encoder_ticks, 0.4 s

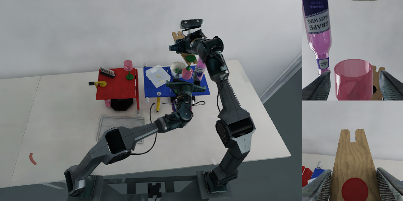R joints 17 104 -123 -5 61 8, 481 -159 420, 81 16 -56, 20 -98 0, 58. L joints -62 132 -114 -85 -55 -102, 389 -175 329, 98 -22 0, 22 98 0, 63. Camera -123 11 916, 54 -3 -84, -4 -100 1
2244,3228,645,1992,2738,2138,58,1347,3548,746,1082,1418,893,63

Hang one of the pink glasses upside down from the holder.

2244,3228,645,1992,2738,2138,46,1312,3508,819,1093,1374,857,64
